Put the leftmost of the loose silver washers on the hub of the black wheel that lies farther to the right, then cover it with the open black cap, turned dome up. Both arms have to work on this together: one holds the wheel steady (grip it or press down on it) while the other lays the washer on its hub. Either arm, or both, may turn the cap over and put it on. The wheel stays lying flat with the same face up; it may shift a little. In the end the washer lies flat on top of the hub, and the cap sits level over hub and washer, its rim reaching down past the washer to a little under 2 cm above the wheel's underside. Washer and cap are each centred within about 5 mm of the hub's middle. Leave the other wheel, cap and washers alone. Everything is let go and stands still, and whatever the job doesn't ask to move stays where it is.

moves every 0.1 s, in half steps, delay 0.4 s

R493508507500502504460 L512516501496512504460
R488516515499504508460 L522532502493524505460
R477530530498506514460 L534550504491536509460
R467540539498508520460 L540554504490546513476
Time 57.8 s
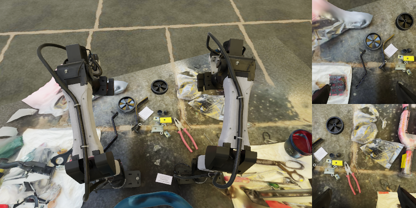C557 R554647369495589546600501508081 L445645363499586550600500503082

R456550547495510528460 L544552503490550515488
R450554549494514534479 L540548501492550515500
R458540535495512528500 L528532501495538511500
R456540533495512530500 L526534501495538511500
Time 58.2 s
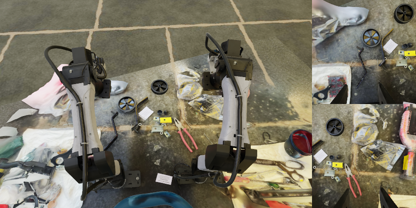C557 R552651373493588546600504506021 L449653364503589545599502490030

R453540541497512530500 L530540505494542513500
R458536534495510528500 L526538503493536511500
R456544533493510529500 L526542503491536511500
R453544541494512532500 L530546505492540513500
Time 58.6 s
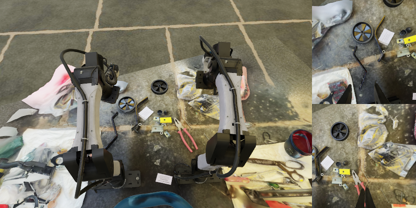C557 R546659381485587546599517500000 L456661365508592539594506467030

R456536531495510528500 L526540505493534511500
R454542531493510529500 L526542503491536511500
R451542539495510530500 L528546505491540511500
R458538532493508525500 L524540505493534509500
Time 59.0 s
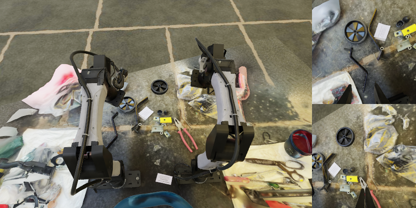C557 R542665388478586546596527496000 L460666365510594534588508452030

R456546531491510529500 L526544503491538511500
R453544539492512531500 L530548505493542511500
R456536529493508527500 L526542503493536509500
R454544529489508529500 L526544501491536511500
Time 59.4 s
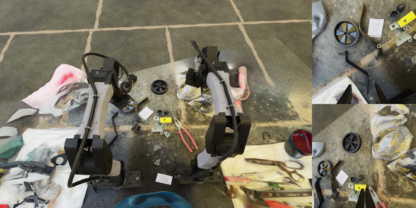C557 R536673395470583546592538491000 L465674366511596526576509436030

R451544539492510531500 L530546503491540511500
R456538529493508525500 L526540503493534509500
R455546525489510527500 L524548503491536511500
R452544537492510531500 L526550503491540511500
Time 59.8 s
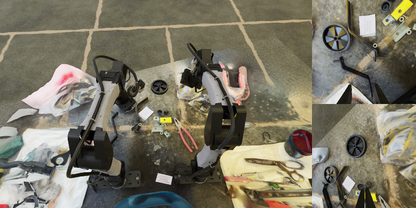C557 R532678401464581547587547486000 L469680366511597521566509425030

R458538530491508527500 L522544502491536509500
R457552523487508529500 L520548500491538511500
R454552531490510531500 L520552502491542511500
R461544524491508525500 L518546500491536509500
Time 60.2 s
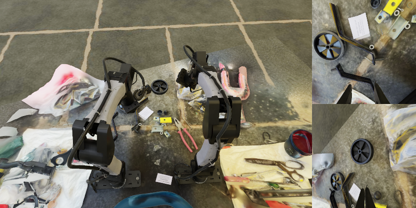C557 R527684409457575550581557483000 L474687368510598515551508414030

R462556516487508527500 L514552498489538509500
R461558522491508529500 L516554500491540509500
R466550516489506527500 L514546498491536509500
R474554501486502519500 L511552495493528507500
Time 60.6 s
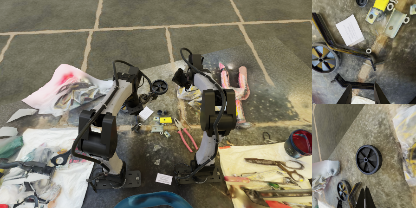C557 R522693415451571551572566477000 L478695368507599507533504406030

R478540500490500513500 L506552499497520506500
R480534500495500509500 L504554496495516506500
R482534498495498508500 L505550494494514503500
R484526496495498506500 L504536496496512504500
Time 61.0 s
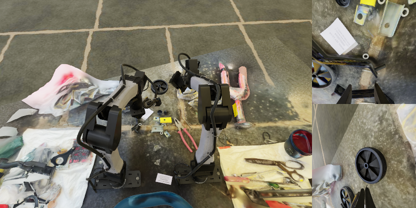C557 R519701419446567551564572473000 L480703369505600503519502402030

R486522496495498506500 L503530494496508502500
R486518496495498506500 L503526494498508502500
R486518496496498504500 L503526494498506502500
R487520494496498504500 L503526494498506502500
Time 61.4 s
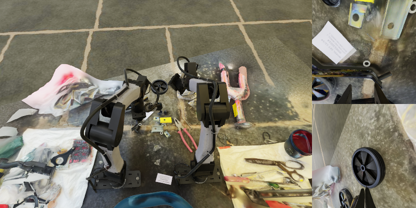C557 R518705419446567551563572472000 L481709368504600502515501401030

R489518495 L502526496498506502500
R489518495 L502526496496506502500
R491518495 L503524494496504502500
R490514497 L503518494
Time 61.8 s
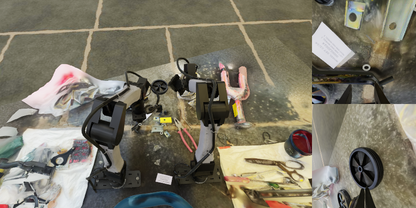C557 R518707419446567551563572472000 L481712368503600502514501401030

R490512497 L503512494
R490508497 L502508496
R490508497 L502508496
R490508497 L502508496
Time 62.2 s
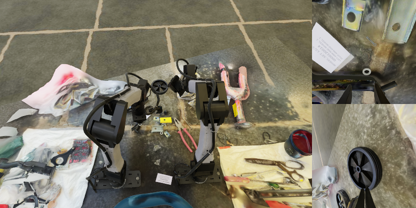C557 R518708419446567551563572472000 L481714368503600501514501401030

R490508497 L502504498
R490506497
R492504497
R494500499
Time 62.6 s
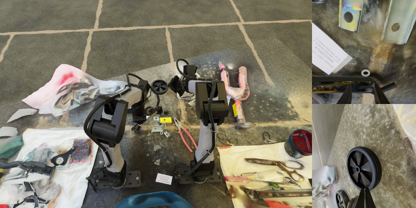C557 R518709419446567550563572472000 L481715368503600500513500401030

hold
hold
hold
hold
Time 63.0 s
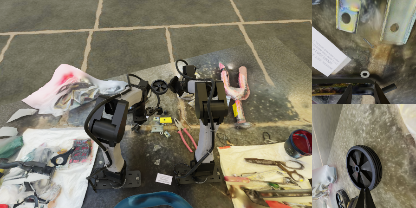C557 R517709419445567549562573471000 L481716368503600500513500401030

hold
R498506502 L498506496
R496512504 L495510491
R496520502 L495514491
R500524498 L496514496
R502518496 L498508500
R502516496 L498510498
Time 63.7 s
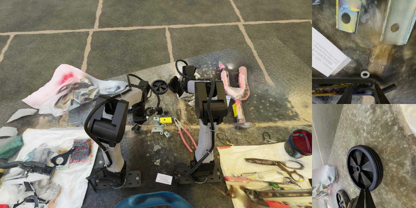C557 R516710419444566550562573472000 L481716367503600500513500401030

R502514500 L498514498
R502516500 L498514498
R502518496 L496512498
R502516496 L498508498
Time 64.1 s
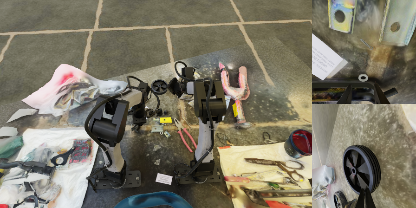C557 R516713419444566549562573472000 L481718367503600500512500401030

R502516498 L496508498
R502510498 L496506496
R502510498 L496506496
R502510496 L496504496
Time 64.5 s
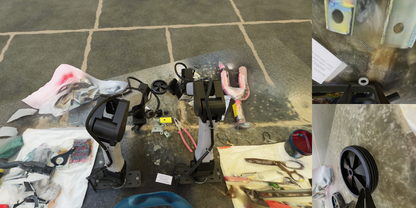C557 R516715419444566550562573472000 L481720367503600501512500401030

R502510496 L496504496
R502510496 L496504496
R502510496
R502508496
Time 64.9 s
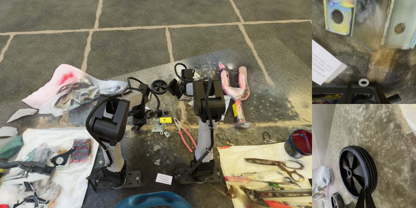C557 R515715420444566550562574472000 L481720367503600501512500401030

R502508496
R502508496
R502508496
R502508496
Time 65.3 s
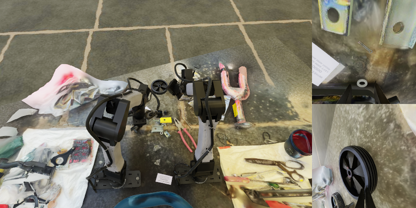C557 R515715420444566550562574473000 L481721366503600500512500401030

R502508496
R502508496
R502508496 L500502500
R502508496 L500506500
R502508496 L502506502
R502506496 L500506500
R502506496 L500504502
R500506496 L500504502
R500506496 L500506500
R500506496 L500506500
R500506496 L500502500
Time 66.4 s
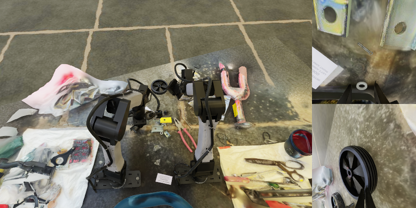C557 R515715420444566550562574473000 L481722366503600500512500401030

R500506498
R500506496
R500506498
R500506498
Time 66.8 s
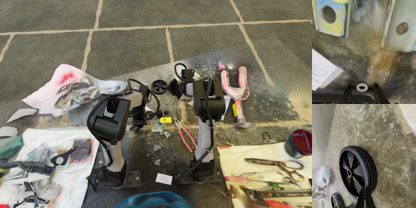C557 R515715420444566550562574473000 L481722366503600500512500401029

R500506498
R500506498
R500506496
R500506496
R500506498
R500506496
R500506498
R500506498
R500506496 L498498500
R500506498 L494492499
R500506498 L494492499
R500506498 L496494500
R500504498 L496496500
R500506498 L496498500
R500504498 L494500499
R500504498 L494500499
R500506498 L494502499
R500504498 L496504500
R500506498 L494504499
R500506498 L494504499
R500506498 L494504499
R500506498 L494504499
R500506498 L494504499
R500506498 L494504499
R500506498 L494504499
R500506498 L494504499
R500506498 L494504499
R500506496 L494504499
R500506498 L494504499
R500506498 L494504499
R500506498 L494504499
R500506498 L494492499
R500506498 L494478499
R500506498 L494476499
R500506498 L496474504
R500506498 L497480508
R500504498 L499484512506500499500
R500506498 L499486512506500499500
R500506498 L497490508
R500506498 L497492508
R500506498 L495494508
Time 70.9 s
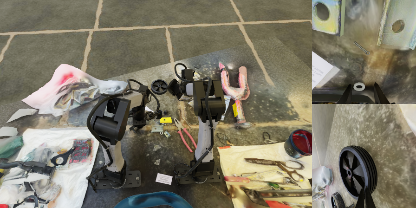C557 R515715420444566550562574473000 L481722366502600499512499401029

R500506498 L497496508
R500506498 L495498506
R500506498 L495500506
R500506498 L495502506
R500506498 L495502506
R500506498 L495504506
R500506498 L495504506
R500506498 L495504506
R500506498 L495504506
R500506498 L495504506
R500506498 L495504506
R500506498 L495504506
R500506498 L495504506
R500506498 L495504506
R500506498 L495504506
R500506498 L495504506
R500506498 L495504506
R500506498 L495504506
R500506498 L495504506
R500506498 L495504506502500498482
R500506498 L495504506502502498482
R500506498 L497504510502500500491
R500506498 L495498511
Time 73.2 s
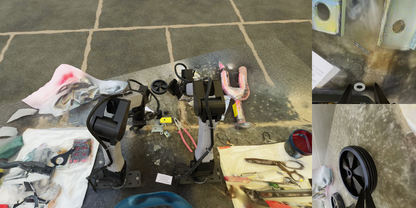C557 R515715420444566550562574473000 L481722365503600499512499401025

R500506498 L493498509
R500506498 L495498509
R500506498 L495498509504500500506
R500506498 L495498509
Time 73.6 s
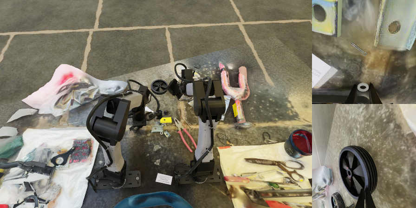C557 R515715420444566550562574473000 L481722365504600499512498401015

R500506498 L495498509
R500506498 L495498509
R500506498 L495498509
R500506498 L495498509
R500506498 L495498509
R500506498 L495498509
R500506498 L495498509
R500506498 L495498509
R500506498 L495498509
R500506498 L495498509
R500506498 L495498509
R500506498 L497496506
R500506498 L500492502
R500506498 L502486502
R500506496 L504480504
R500506498 L506468505
R500506498 L507456507
R500506498 L510434515506496497500
R500506498 L515412528513492493500
R500506498 L522406555521478488500
R500506498 L529410568524464483500
R500506498 L534426576522454480500
R500506498 L538438577519450478500
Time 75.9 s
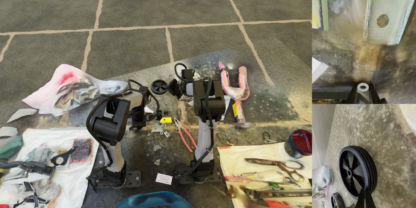C557 R515715420444566550562574473000 L480719362501600494513494401015

R500506498 L537450579517446476500
R500506498 L538464577513446475500
R500506498 L537470579511446475500
R500506498 L537470583513446473500
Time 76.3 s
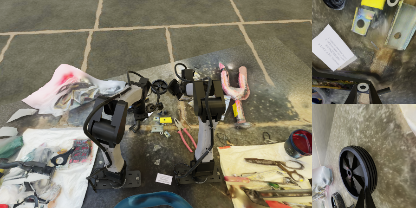C557 R515715420444566550562574473000 L484710373507600506533503406015

R500506498 L537468583513444473500
R500506498 L537468581513444475500
R500506498 L537468583513446475500
R500504498 L537468583513446475500
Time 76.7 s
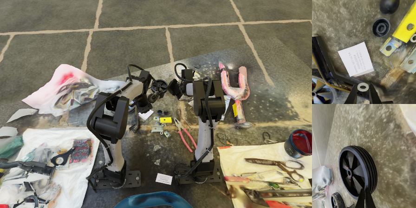C557 R515715420444566550562574473000 L487709383512598513553504416015

R500506498 L541468585511450475500
R500506498 L542466591511454477500
R500506498 L544466595508468481500
R500504498 L545466598508482487500
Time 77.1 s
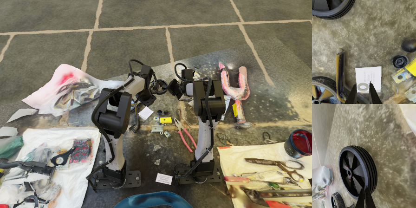C557 R515715420444566550562574473000 L491709395516596523576503435015

R500506498 L546466594505492491500
R500506498 L537470565505496492500
R500506498 L538474559507500493500
R500504498 L536474556507500493500
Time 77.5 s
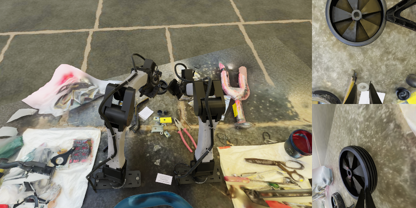C557 R515715420444566550562574473000 L495709408517594528586500449015

R500506498 L537478561507500493500
R500506498 L533480550505500494500
R500506498 L532478542505502494500
R500506498 L527474529507502495500
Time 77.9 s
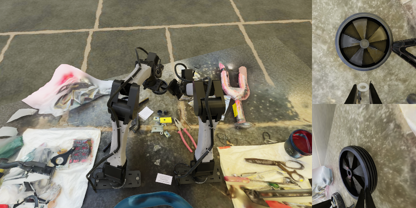C557 R515715420444566550562574473000 L499709419517594529587499450015

R500506498 L524478523507502495500
R500504498 L520482518505502494500
R500506498 L520486518505502494500
R500506498 L518490516505502494500
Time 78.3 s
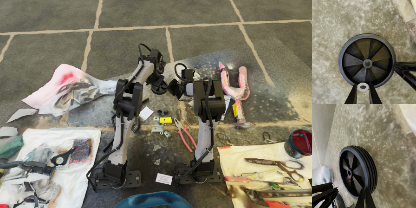C557 R515715420444566550562574473000 L501710424517594529587499450015

R500506498 L518488516505502494500
R500506498 L520486518505502494500
R500506498 L520482518507502495500
R500506498 L519478514507502495500
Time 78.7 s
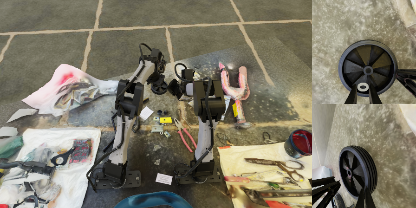C557 R515715420444566550562574473000 L502713426517594528587499450015

R500506498 L519474512507502495500
R500506498 L517472512507502495500
R500506498 L519472512507502495500
R500506498 L517472512507502495500
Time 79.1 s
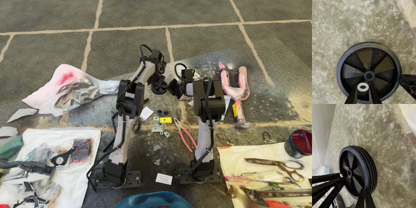C557 R515715420444566550562574473000 L502714427517594528587499450015

R500506498 L515478508505502494500
R500504498 L510486503
R500506498 L506492501
R500504498 L502494498
R500506498
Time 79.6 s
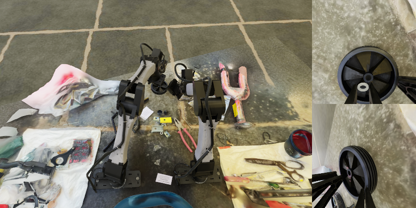C557 R515715420444566550562574473000 L504712428519593531586499450015

R500504498
R500506498
R500506498
R500506498
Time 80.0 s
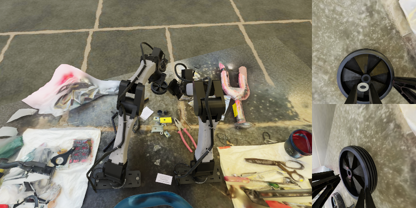C557 R515715420444566550562574473000 L504711428520593531586498449015

R500506498 L504504498
R500506498 L508506497
R500506498 L508508497
R500506498 L504510498
R500506498 L500516500
R500506498 L498518500
R500506498 L496522498
R500506498 L497524494
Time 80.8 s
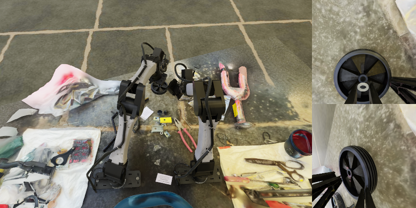C557 R515715420444566550562574473000 L506711428520593530586498449015

R500506498 L496522496
R500506498 L496520496
R500506498 L496518496
R500506498 L496518496
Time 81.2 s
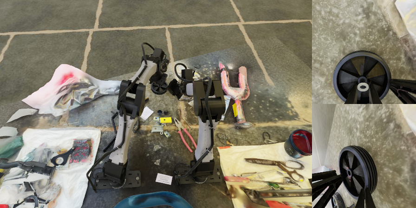C557 R515715420444566550562574473000 L506712428521593531586498449015

R500506498 L496518496
R500506498 L496516496
R500506498 L496514496
R500506498 L496510498
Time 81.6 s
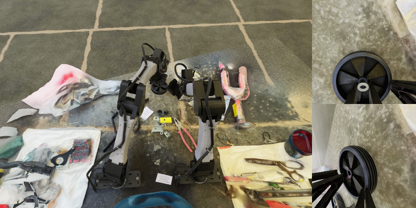C557 R515715420444566550562574473000 L506713428521593531586498449015

R500506498 L498506500
R500506498
R500506498
R500506498
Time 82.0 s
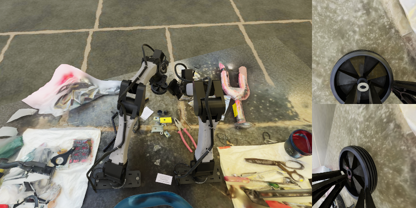C557 R515715420444566550562574473000 L506714428520593530586498449015

R500506498
R500506498
R500504498
R500506498
R500504498
R500504498
R500506498
R500504498
R500508498 L498500502
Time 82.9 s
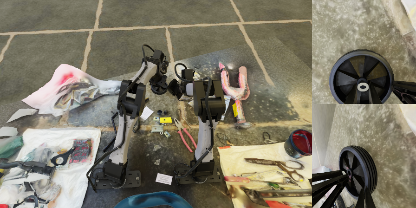C557 R515715420444566550562574473000 L506715428520593530586498449015

R500508498 L498504502
R500510498 L498504502
R500510498 L498506500
R500510498 L498506498
R500510498 L498506498
R500510496 L498506498
R500510498 L498506498
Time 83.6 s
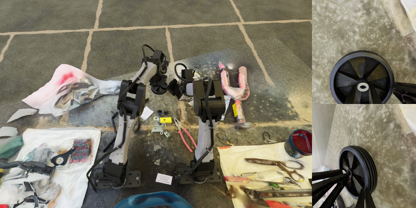C557 R515715420444566550562574473000 L506715428521593531586498449015

R500510498 L498504498
R500508498 L498504498
R500510498
R500510498
R500510498
R500510498
R500510498
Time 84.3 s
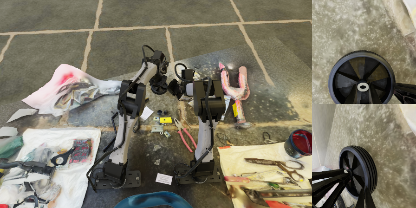C557 R515715420444566550562574473000 L506716428520593530586498449015

R500510498
R500510498
R500508498 L500498500500500500514
R500510498 L500498500500500500514
R500510498 L498498500500500500508
R500508498
R500508498
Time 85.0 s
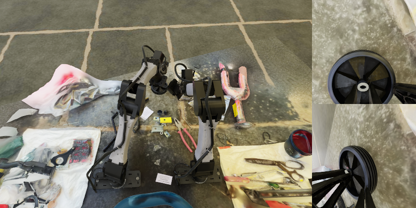C557 R515715420443566550562574473000 L506716428520593530586498449024

R500510498
R500508498 L500492500
R500510498 L500488500
R500508498 L500476500
R500510498 L502462504
R500504498 L500438502
R500500498 L498422502508500497500
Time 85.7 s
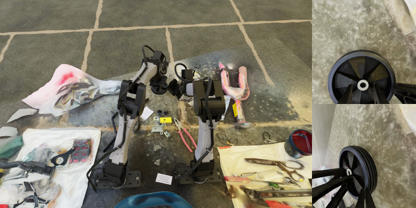C557 R515715420443566550562574473000 L506716427520593530586498449028

R500496500 L493422473508502497500
R500492502 L493408455515506494500
R500492502 L495404451517506492500
R500486502 L496414443521514490518
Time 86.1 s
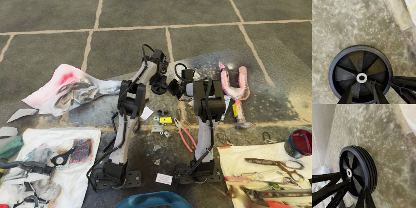C557 R515715420443566550562574473000 L505714424519595525586496450028

R498482502 L500438432521520488518
R498478504 L503456424515524490509
R498470504 L507460420515526488500
R498462504 L509460419518528486500
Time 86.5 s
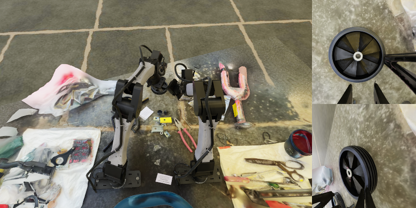C557 R515715420444566550562574473000 L502706416521593531585498448041

R497456506 L511460421518528486500
R504426523520498504500 L515464421518530486500
R509404529527496507500 L517470419520532484500
R511394529531496510500 L519476424518530486500
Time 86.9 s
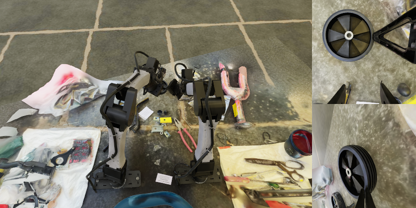C557 R516718416445570545563570466000 L500706402527590534580498441046

R522378533539494512530 L523488436516528486500
R532370534545492513530 L527496453513524487500
R533372532545490511517 L527504459511522489500
R525382527543488511500 L526500467511520491500
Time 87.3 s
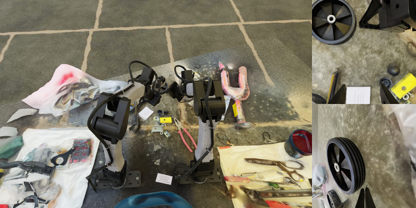C557 R517719415444571544562570465000 L499706391534587537574499433046

R515390526539488508500 L523490474511518491500
R513394524537490508500 L522484484509514491500
R511394523538492506500 L521484492509512491500
R513394524538492506500 L523486496507510493500
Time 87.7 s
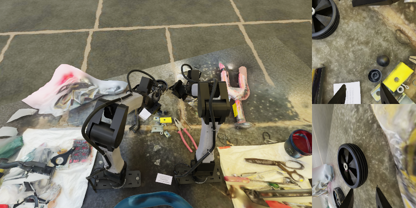C557 R522713416441564550559576472029 L501710385539584537569500427046

R515396524536492506500 L523490495505508492500
R515396524536492506500 L523494496505508494500
R515398524536492504500 L519500494503508494500
R509400523534492504500 L517498494503506494500
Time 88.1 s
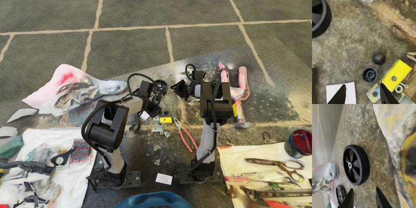C557 R525710416438559552557579477029 L502712383541583538567501426046

R505404523532494502500 L513500491500506496500
R502406522530494501500 L513498491498506496500
R501408524528496501500 L513496493498506496500
R503408525528496501500 L513496493500506496500
